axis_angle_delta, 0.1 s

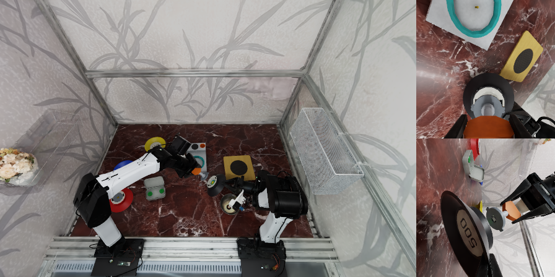R 261 -155 103, 25 97 -7, 4 7 100, 3. L 305 -18 151, 19 -51 -84, 51 -68 53, 43. Camera -107 -85 905, 63 1 -78, 1 -100 -1

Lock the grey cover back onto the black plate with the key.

right position: 0.0 0.0 0.0; gripper: 0.0
left position: -0.2 -0.8 -0.8; rotation: -0.45 0.81 -0.37 1.1; gripper: 0.0
